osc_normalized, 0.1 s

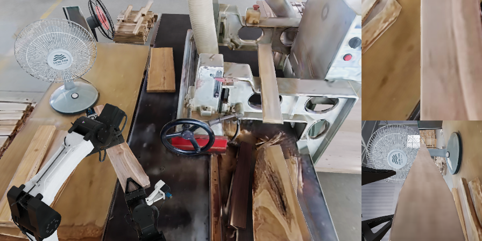R 293 -19 214, 88 47 -1, -1 1 -100, 20. L 415 104 275, 51 34 -79, 54 -84 -1, 94. Camera -157 -225 1019, 68 5 -73, 7 -100 0

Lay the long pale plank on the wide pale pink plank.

[-0.011, 0.022, -0.007, 0.001, 0.004, 0.014, 1.00, 0.004, -0.010, -0.005, 0.000, 0.000, 0.000, -1.00]
